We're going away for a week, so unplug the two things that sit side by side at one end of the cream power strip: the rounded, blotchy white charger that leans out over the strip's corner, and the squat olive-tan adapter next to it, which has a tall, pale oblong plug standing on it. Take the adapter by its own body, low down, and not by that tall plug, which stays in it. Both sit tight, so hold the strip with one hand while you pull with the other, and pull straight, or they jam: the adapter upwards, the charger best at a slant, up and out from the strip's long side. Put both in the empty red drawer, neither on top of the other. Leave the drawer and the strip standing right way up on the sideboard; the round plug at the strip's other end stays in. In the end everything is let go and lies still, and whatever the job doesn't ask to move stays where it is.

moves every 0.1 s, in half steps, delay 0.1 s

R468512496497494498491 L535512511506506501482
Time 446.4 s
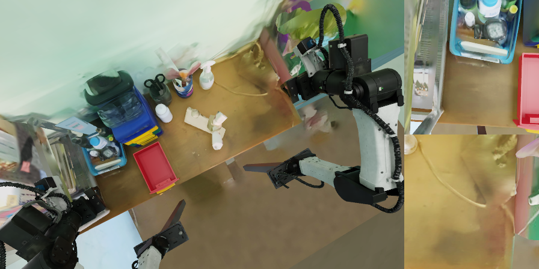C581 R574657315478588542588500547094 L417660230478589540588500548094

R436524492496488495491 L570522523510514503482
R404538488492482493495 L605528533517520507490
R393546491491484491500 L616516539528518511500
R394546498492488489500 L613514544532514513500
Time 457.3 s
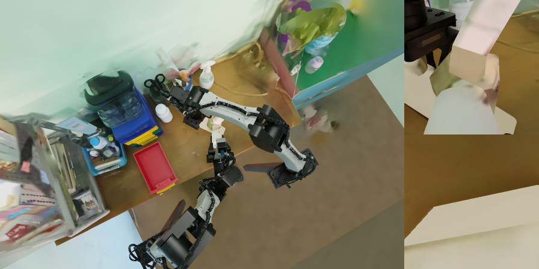C581 R497730300499600494551506586061 L518717281491526596600502509041

R555586503498482471490 L487398499531480476490
R557586509500480470490 L482382499538478473490
R559586512503478470490 L479366497543474469490
R562586516503474470490 L472352496547470464490
R562586516503474470490 L471352498546470466490
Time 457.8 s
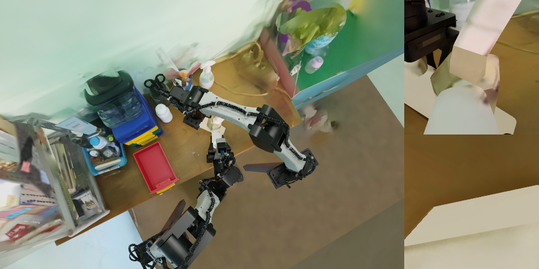C581 R497730300499600494550506586061 L518717281491525596600502509041

R562586516503476470490 L470354497545470465490
R560586515503476470490 L470354497545470465490
R560586515503476470490 L470354497545470465490
R560586515503476470490 L470354497545470465490
R562586516503476470490 L470354497545470465490
R553586495495490472490 L484364500538480469490
R541586475489504475490 L499376502533492470490
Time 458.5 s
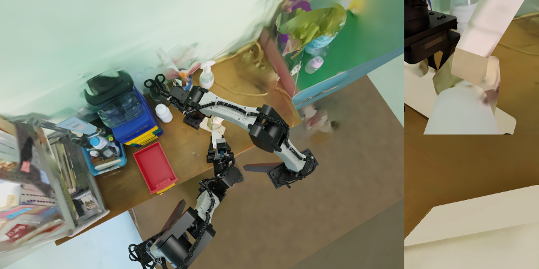C581 R497730301499600494548505587061 L518714281490522597599499510041

R543586471487512474490 L502418505523498479490
R544586474487508474490 L499486502
R524544486493504487490 L500520500494500506490
R504500497498504499490 L500526500492500507490
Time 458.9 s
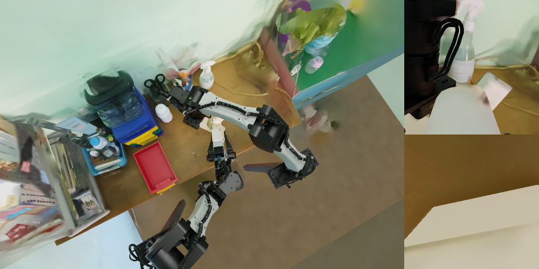C581 R497730300499600495550505587060 L518697281491508599598483511041

R505502496 L498526499492500507490
R506506497 L498526499492498507490
R506506497 L498526499492498507490
R506506497 L498526499492500507490
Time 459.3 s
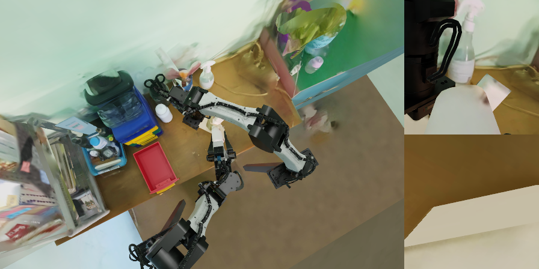C581 R497730300499600495552505585060 L518697281491508599598483511041

R508506498 L498528499492500507490
R508506498 L500526500492500507490
R508506498 L501526498492500507490
R508506498 L498526499492498507490
R506506497 L498526499492498507490
R508506498 L498526499492498507490
R506506497 L498528499492500507490
R506506497 L498526499492500507490
R506506497 L498528499491500509490
R506506497 L475524479486508513490
R505506498 L449522460480518519490
R506506497 L419518436474528527490
R506504497 L402516429469534531490
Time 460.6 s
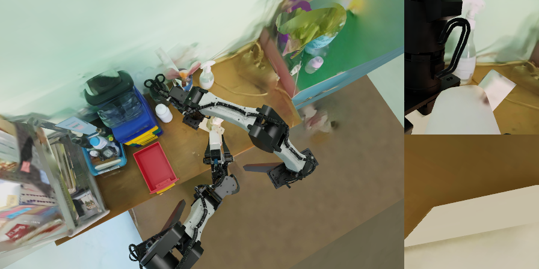C581 R497730300499600495553505585060 L514696277495510599599484507041

R506506497 L395532434463542534490
R506506497 L393554438457548536490
R506506497 L391580449452552537490
R506506497 L395600451448558535490
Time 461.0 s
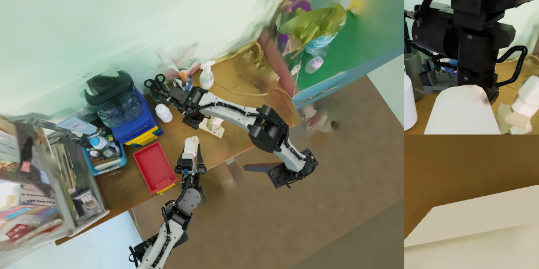C581 R497730300499600495553505585060 L491688269506514599600492495041

R506506497 L407612457447560530490
R505506498 L417616456445564524490
R505506498 L438610454447564516490
R505504498 L451588457454564509490
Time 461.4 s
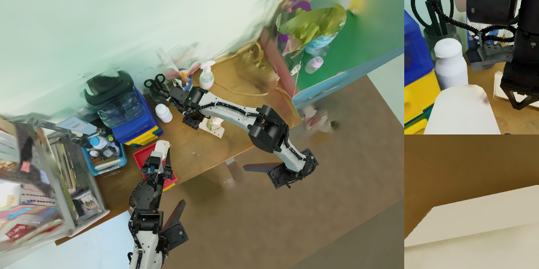C581 R497730300499600495553505585060 L466695267516531594598504482041

R505504498 L468562466464560503490
R506504497 L472556468469554499490
R506504497 L484554466471546495490
R505504498 L489552466472540493490
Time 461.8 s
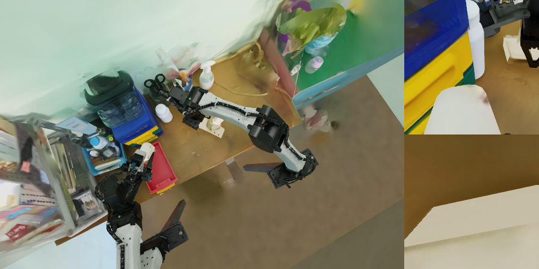C581 R497730300499600495553505585060 L453700266530543585593508464041

R506504497 L507544467475530491490
R505506498 L519538470477522487490
R505506498 L530536471479516484490
R505504498 L525532475481512485490
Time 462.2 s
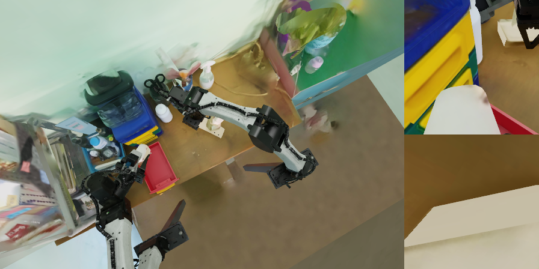C581 R497730300499600495553505585060 L450702264537547580588509454041

R505504498 L521530479481510485490
R506504497 L520530481481508485490
R505504498 L517528482482508483490
R505504498 L517528482482506483490
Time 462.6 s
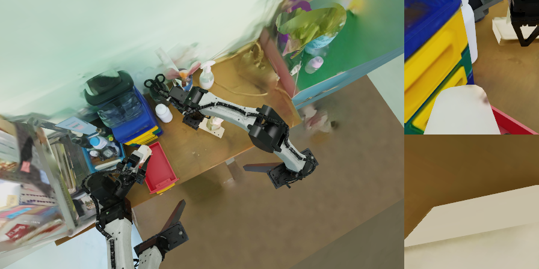C581 R497730300499600495553505585060 L450702264538548579587509452041

R505504498 L517528482482506483490
R505504498 L516528484481506485490
R505504498 L516528484481506485490
R505504498 L516528484481506485490
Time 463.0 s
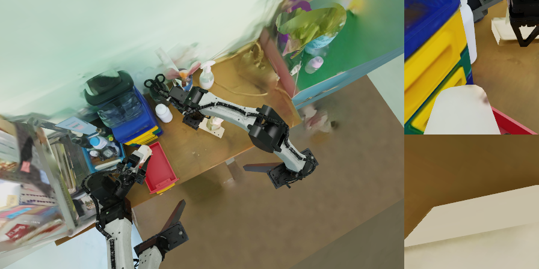C581 R497730300499600495553505585060 L451702264539548579587509452041

R506504497 L517530482481506485490
R505504498 L517530482481506485490
R505504498 L514528483483504486490
R505504498 L514522483484504487490
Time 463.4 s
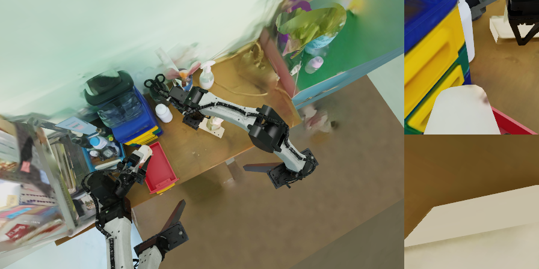C581 R497730300499600495553505585060 L451703263540548578587507451041

R505504498 L513522484486504488490
R505504498 L513522484486504488490
R505504498 L513522484486504488490
R505504498 L513522484486504488490
R505504498 L511522483486504488490
R506504497 L510520485488502489490
R505504498 L507514488490502492490
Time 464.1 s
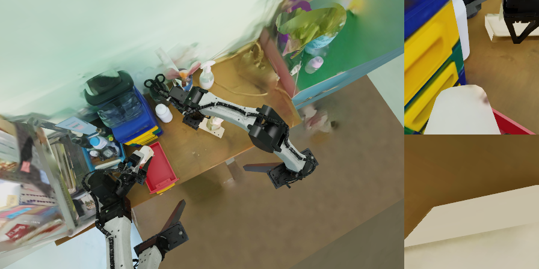C581 R497730300499600495553505585060 L452704263542549576587504450041

R506506497 L505510491492502493490
R505504498 L505510491492500493490
R505504498 L505510491493500496490
R506506497 L504508493493500496490
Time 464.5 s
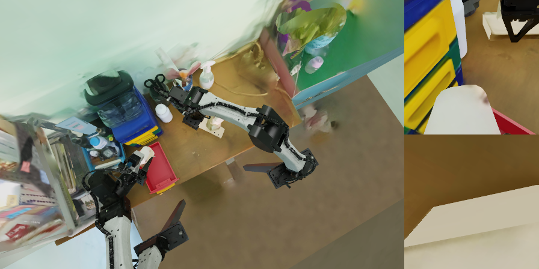C581 R497730300499600495553505585060 L452705262543549576586502450041

R505504498 L504508493493500496490
R505504498 L504508493493500496490
R505504498 L504508493493500496490
R505504498 L504508493493500496490
R506504497 L504506493495500497490
R505504498 L503506495
R505504498 L502504497
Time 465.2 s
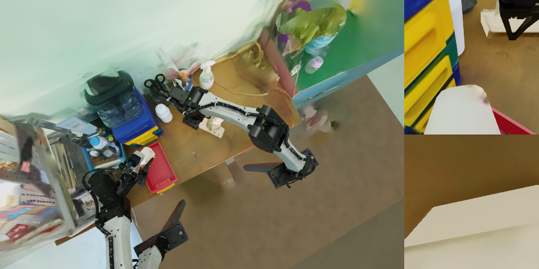C581 R497730300499600495553505585060 L452705262543550575586500450041

R505504498
R505504498
R506504497 L502518501
R505504498 L502534501496500500490
R505504498 L501546503
R505504498 L501550503
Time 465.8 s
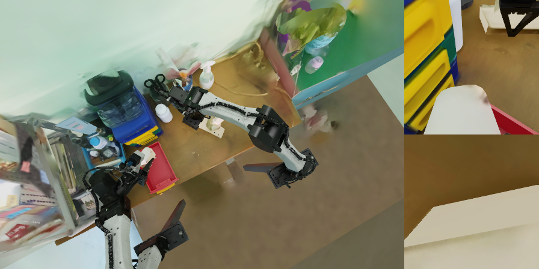C581 R497730300499600495553505585060 L452708261544552573586498450041

R505504498 L501548503
R506506497 L500546504503500506490
R506504497 L499538506505500507490
R505504498 L496532507505500507490
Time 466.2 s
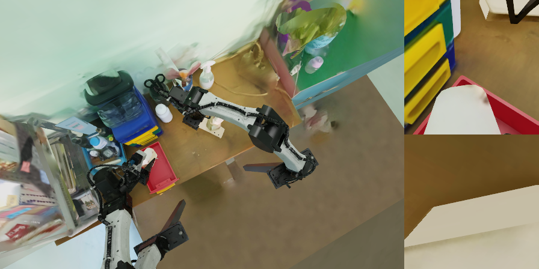C581 R497730300499600495553505585060 L452715262545553572586495450041

R505504498 L498530503504498509490
R505504498 L499528502502498508490
R506504497 L500522500502498508490
R505504498 L500518500502498508490
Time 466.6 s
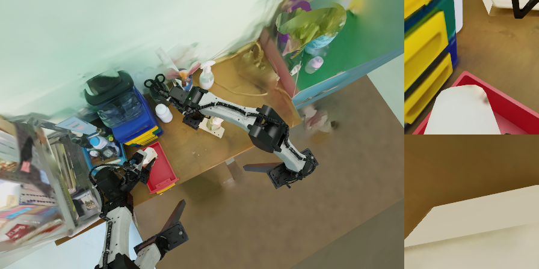C581 R497730300499600495553505585060 L452717262545553572586496450041

R505504498 L500516500503500506490
R505504498 L501516498502500505490
R505504498 L502516497502500505490
R505504498 L502514497502498505490
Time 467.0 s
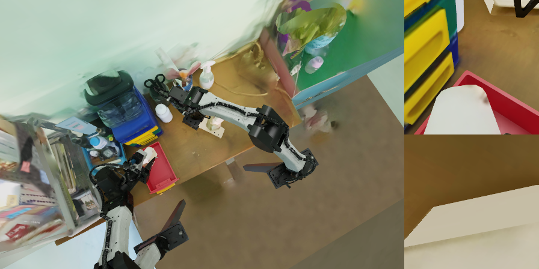C581 R497730300499600495553505585060 L452718263544553572586496450041

R506504497 L502512497502498505490
R505504498 L502514497502498505490
R505504498 L501512498502498505490
R506506497 L502512497502498505490
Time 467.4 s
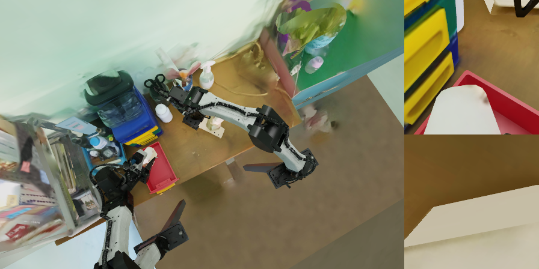C581 R497730300499600495553505585060 L452718263544553572586497450041

R505504498 L502512497
R505504498 L502512497
R505504498 L502512497
R506504497 L502512497
R506504497 L501510498
R506504497 L501504503
R506506497
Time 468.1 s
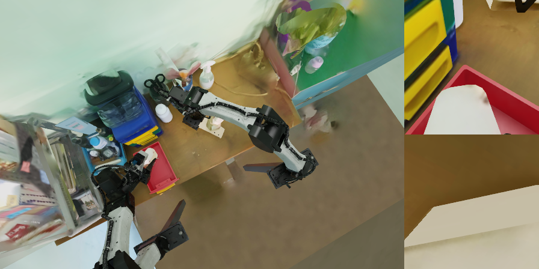C581 R497730300499600495552505585060 L452719262543553573587498450041

R505504498
R505506498
R505504498
R505504498
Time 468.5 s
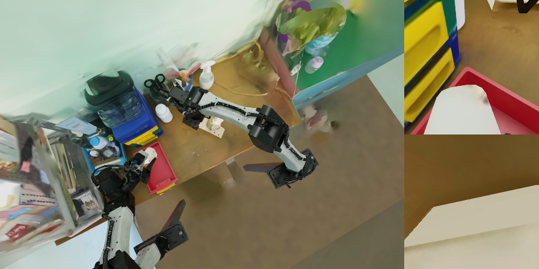C581 R497730300499600495552505585060 L452719262543553573587499450041

R505504498
R505504498
R505504498
R505504498 L500500500500500500515
R506504497 L500500500500500500515
R505504498 L500500500500500500514
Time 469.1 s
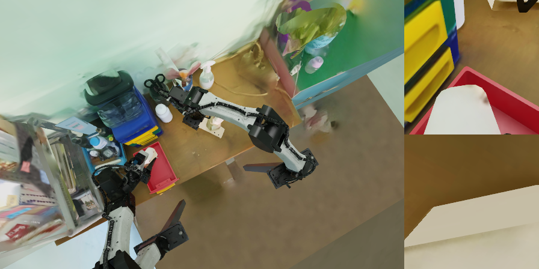C581 R497730300499600495552505585060 L452719262542553573587500450047

R505504498
R505506498
R506504497
R505504498 L500472496
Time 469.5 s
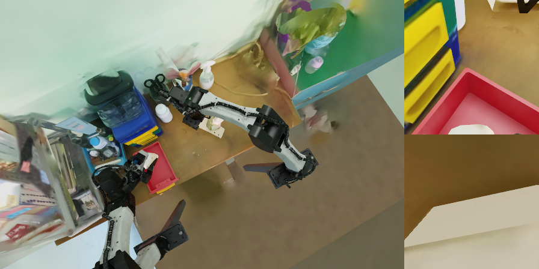C581 R497730300499600495552505585060 L452719262542553573587500450054

R505506498 L498440492
R505504498 L516408493498498499526
R506504497 L531384497501496498526
R506506497 L573414497500490496513
R505506498 L603454496496484491500
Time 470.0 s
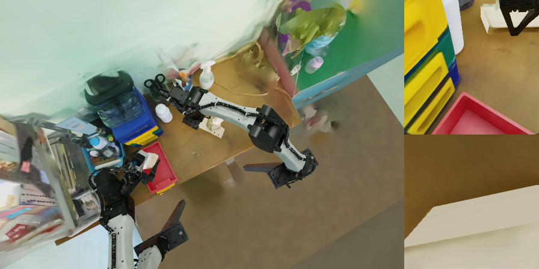C581 R497730300499600495552505585060 L456706263542550575586504449079

R505504498 L617490496495476488500
R506506497 L607500505499468490500
R505504498 L593492522507460492500
R505504498 L587478537516454493500
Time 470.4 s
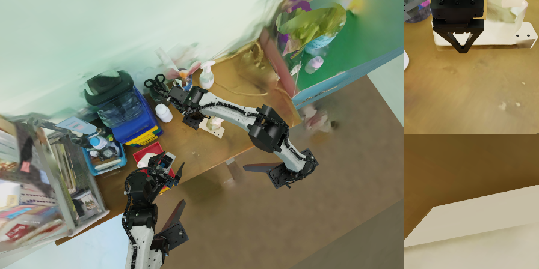C581 R497730300499600495552505585060 L480706259544553572585499448079

R506506497 L576480549520452493500
R506504497 L567496556518450492500
R505506498 L551506560518450492500
R505504498 L546498562521454491500
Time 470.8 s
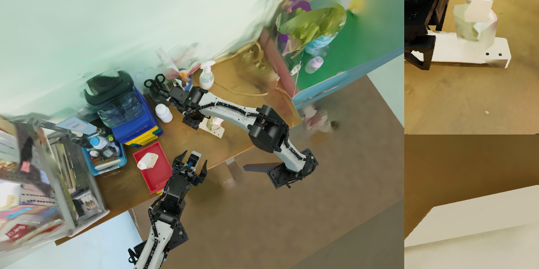C581 R497730300499600495552505585060 L499711261537553576590501456079

R505504498 L541478566526458490500
R506504497 L542462569529462489500
R505504498 L537454564528468486500
R506506497 L531460556524470486500
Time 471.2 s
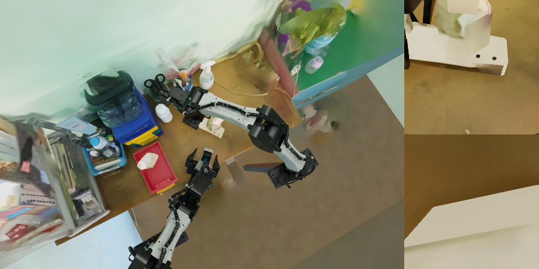C581 R497730300499600495552505585060 L509718265526551582595503468079

R505504498 L514460544520476488500
R505504498 L504462534517482491500
R505504498 L497460530514486492500
R506504497 L499464527514488492500
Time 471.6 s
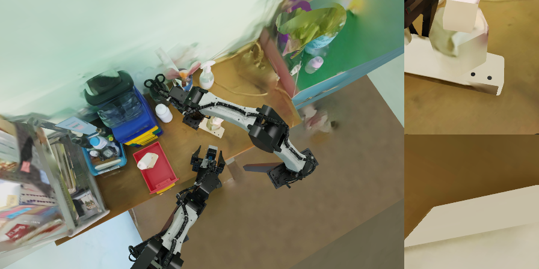C581 R497730300499600495552505585060 L512717268521548585597503474079

R505504498 L500466525511490492500
R505506498 L500466525511490492500
R505504498 L501468523510490494500
R505504498 L501468523510490494500
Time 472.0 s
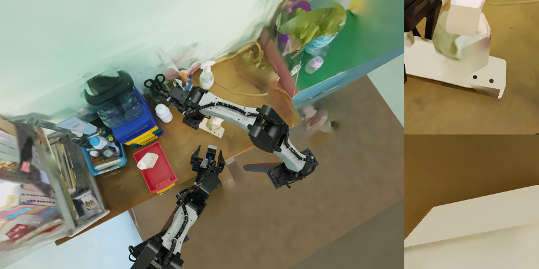C581 R497730300499600495552505585060 L511717268521547586597503475079

R506506497 L501470523510492494500
R506504497 L500470521510492494500
R506506497 L500472521510492494500
R505506498 L500472521510492494500
R505504498 L500472521510492494500
R505504498 L500472521510492494500
R505504498 L500472521510492494500
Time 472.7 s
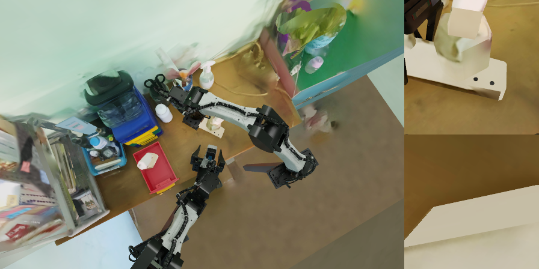C581 R497730300499600495552505585060 L511716269520546586597502476079

R505504498 L501474519509492496500
R505504498 L501480514506494497500
R506506497 L501492507
R505506498
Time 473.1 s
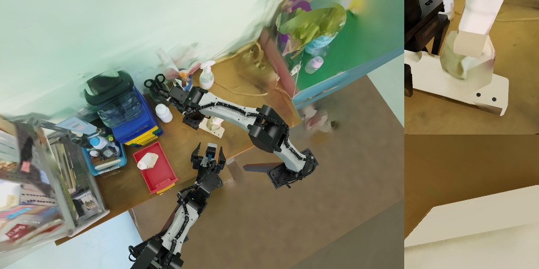C581 R497730300499600495552505585060 L512713271519542589598501479079

R505504498
R505504498
R506506497
R505504498
R505504498 L504506521504502497491
R505504498 L507516541505502498491
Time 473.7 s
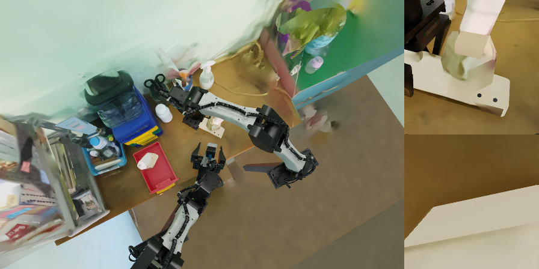C581 R497730300499600495552505585060 L512713272518542589598501479078

R505506498 L509522558508502498494
R505504498 L510520565511504497500
R505504498 L507512566514504496500
R506506497 L511510563515506497500
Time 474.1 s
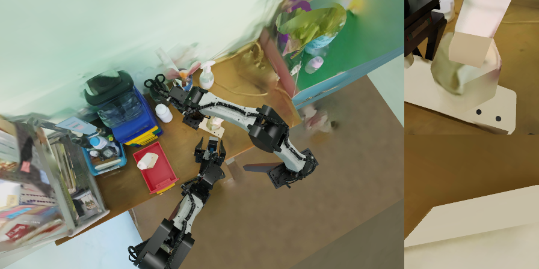C581 R497730300499600495552505585060 L514718279517540590598501482071

R505504498 L512510557514508499500
R505504498 L510510551512510500500
R506506497 L507514545509510500500
R505506498 L506516538506508501500
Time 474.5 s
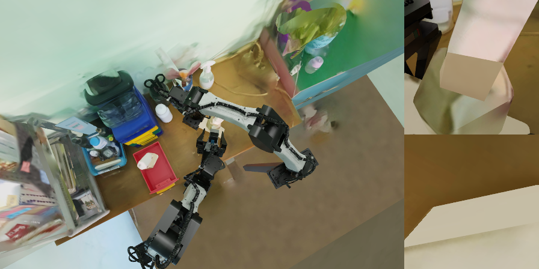C581 R497730300499600495552505585060 L515722288517534592598500482071

R505504498 L506520531503508502500
R505504498 L504522525503508504500
R505506498 L500522521501508503500
R506506497 L497528517500508504500
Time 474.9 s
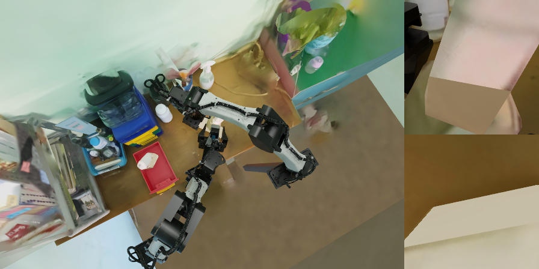C581 R497730300499600495552505585060 L517723293518531593598499481071

R506506497 L495528509497508505500
R506504497 L495530502493508508500
R505504498 L493532496491508509500
R505504498 L493532496491508509500
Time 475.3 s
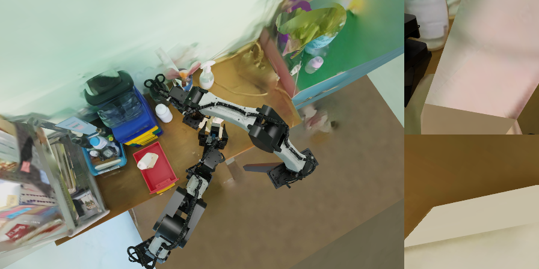C581 R497730300499600495552505585060 L517723295518528594598499481071

R505504498 L493532496491508509500
R505504498 L493532496491508509500
R505506498 L493532496491508509500
R505504498 L493532496489508508500
R505504498 L493532496490506506500
R506506497 L492530493490504506500
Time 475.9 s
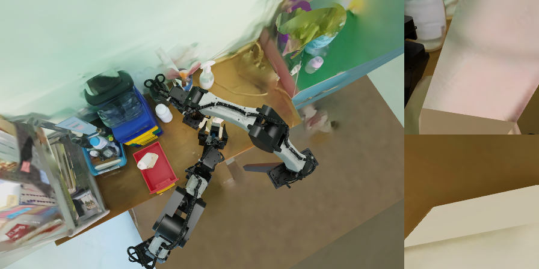C581 R497730300499600495552505585060 L518723295520528594598499479071

R505504498 L492532493492502507500
R506506497 L492532493490502506500
R505504498 L492532493490502506500
R505504498 L490532492489502508500
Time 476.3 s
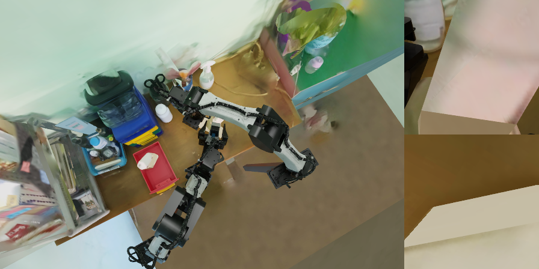C581 R497730300499600495552505585060 L518723296521527594598499479071

R505504498 L490532492489502508500
R505504498 L495512497495500504460
R506506497 L500494500500500500460
R504504497 L509496496500504500460
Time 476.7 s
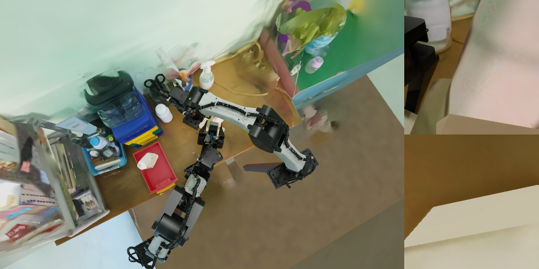C581 R497730300499600495552505585060 L516723296519527594598498480055

R504504497 L506496497499502502460
R505504496 L505496496499502502460
R504504497 L506496497
R504504497 L506496497
R504504497 L505496496
R505504496 L505496496
R504504497 L505498496
R504504497 L506496497
R504504497 L506496497
R504504497 L506496497
R505504496 L505498496
R504504497 L505496496
R509518496496500495490 L503494499507502499490
R515532494496500491490 L500492500514500496490
R515530494496500491490 L498488499522500494490
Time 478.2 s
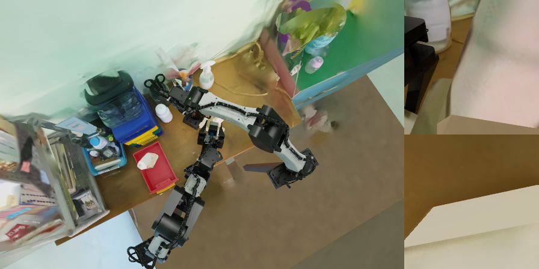C581 R497730300499600495552505585060 L516723296520527594598498480055

R513530493496500491490 L498484499527500492490
R512530491495500493490 L499482497529502493490
R511530488493498492490 L498482495529500493490
R510530487492498493490 L498484495529500493490
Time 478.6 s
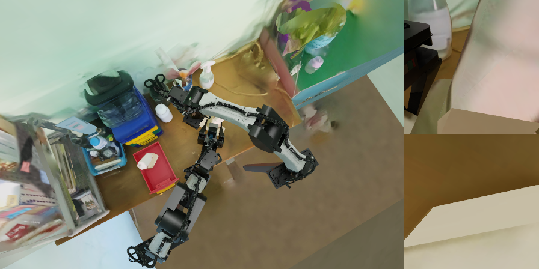C581 R498730301501600498553502585060 L516721297520518596598497480055

R509530484490498494490 L497484494530500496490
R509532484489498496490 L495488493528500495490
R508532482487496495490 L496492491525500496490
R508532482487496495490 L498496492517500498490
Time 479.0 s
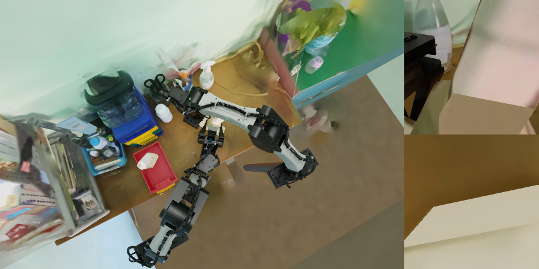C581 R498730302501600499553500585060 L516720297520506598598497480055

R508532482487498495490 L498500492512500500490
R508532482487498495490 L497502494506500501490
R508532482487496495490 L497502494
R519552478485498490490 L503470495510500499490
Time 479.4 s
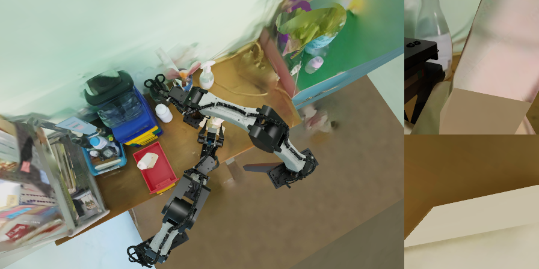C581 R498730302501600499553500585060 L516719297521502598598496479055

R529574473482498483490 L509438496516500495490
R529572473482498483490 L509414496523500492490
R528572474482498483490 L510390494527500488490
R526570473483498486490 L510374494531500485490
R528570474481498485490 L510358494534500484490
R526570473484498484490 L510358494535500483490
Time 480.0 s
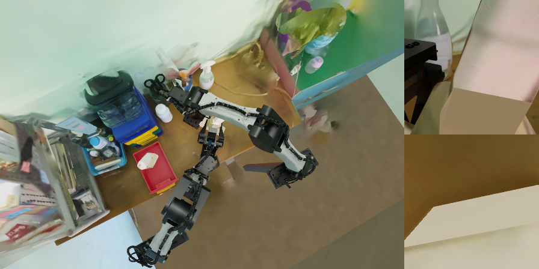C581 R498730302501600499553501585060 L516719297520503598598498480055

R525568475484496484490 L508360493536500481490
R525568475486496483490 L508358493537500479490
R525568475486496483490 L509358491537500479490
R528568474486496483490 L511358492538502480490
